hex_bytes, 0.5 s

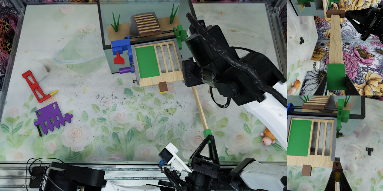R 129 568 294, -13 83 55, 97 0 23, 9. L 165 617 95, 33 -1 94, -1 -100 -1, 27. Camera 844, -1 94 34, 100 2 0

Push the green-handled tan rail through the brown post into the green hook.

7FC8078037FD7FF810F2C8067F17FC7FD802808FFF
